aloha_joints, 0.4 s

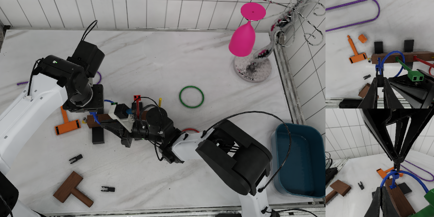R joints 46 121 53 60 -31 1, 293 131 110, 21 97 -13, 97 -22 -9, 6. L joints -24 100 88 -68 -4 -27, 334 168 158, 19 -1 -98, 5 -100 2, 12. Camera 0 11 849, 42 -7 -90, -3 -100 6
[-0.418, 1.743, 1.540, -1.190, -0.069, -0.465, 0.13, 0.801, 2.114, 0.917, 1.048, -0.546, 0.018, 0.07]

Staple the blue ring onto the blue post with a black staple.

[-0.419, 1.744, 1.534, -1.192, -0.072, -0.465, 0.00, 0.805, 2.113, 0.925, 1.037, -0.538, 0.018, 0.00]
